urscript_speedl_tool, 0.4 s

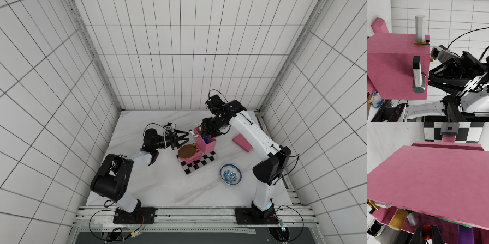R 102 637 448, -41 91 10, 39 27 -88, 12. L 15 646 442, 97 -3 23, -4 -100 4, 46. Camera 882, 0 76 64, 100 0 0

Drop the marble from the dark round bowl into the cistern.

speedl(in_tool([0.002, 0.001, -0.003, 0.01, 0.00, 0.02]), a=5) # right
rq_move(255) # right
speedl(in_tool([0.000, 0.000, 0.000, 0.00, 0.00, 0.00]), a=5) # left
rq_move(128) # left
